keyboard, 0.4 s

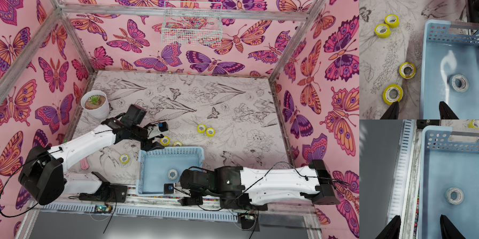R 10 752 129, -56 83 0, -7 -5 100, 52. L -73 761 343, 70 71 3, 10 -6 -99, 53. Camera 893, 1 86 52, 100 -1 0

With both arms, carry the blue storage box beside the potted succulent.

R> s1 x1 L> d1 f2 x1
